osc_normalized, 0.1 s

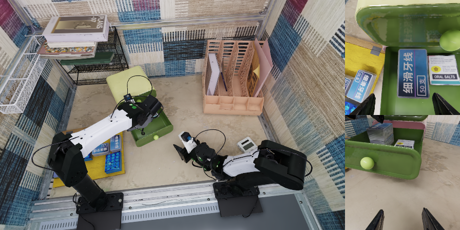R 216 -73 99, 74 59 -32, 62 -78 0, 50. L 323 126 175, 56 28 -78, 40 -92 -5, 76. Camera -150 -21 901, 55 -3 -84, -10 -100 -2

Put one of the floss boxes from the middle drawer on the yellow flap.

[0.000, 0.000, 0.000, 0.000, 0.000, 0.000, -0.11, 0.014, -0.017, 0.001, 0.005, -0.003, 0.006, -0.65]
